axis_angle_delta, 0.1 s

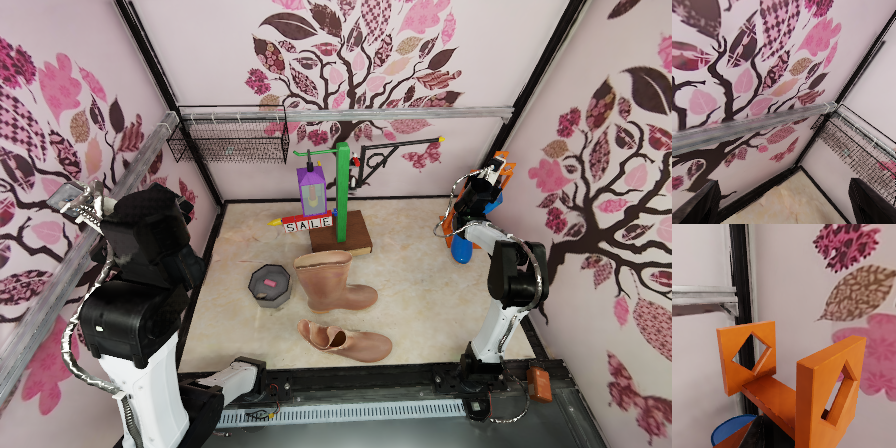R 528 -468 337, 64 -75 16, -76 -65 0, 20. L 173 406 584, 69 71 -11, 70 -62 37, 88. Camera -137 84 911, 64 -3 -77, -4 -100 0

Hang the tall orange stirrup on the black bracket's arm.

right position: 0.1 0.0 2.1; rotation: -0.15 0.99 -0.03 0.8; gripper: 0.0
left position: 0.0 0.0 0.0; gripper: 8.8
